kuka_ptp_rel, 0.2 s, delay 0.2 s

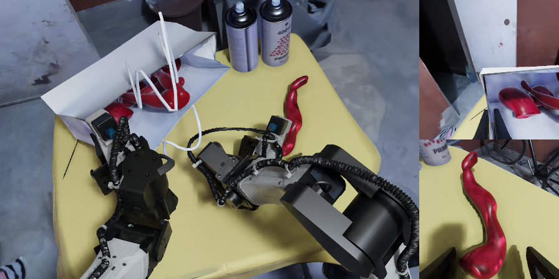R joints 37 116 61 -22 56 71, 374 -126 26, 60 -59 -54, -68 -73 5, 81. L joints -26 81 37 33 -57 0, 387 200 222, 85 52 -10, 50 -85 -16, 6. Camera 9 -10 861, 45 3 -89, -19 -97 -12

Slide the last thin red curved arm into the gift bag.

R: PTP_REL {A1 -0.09, A2 0.10, A3 -0.03, A4 0.16, A5 0.04, A6 0.01}
R: GRIP(73.6)
L: GRIP(0.4)
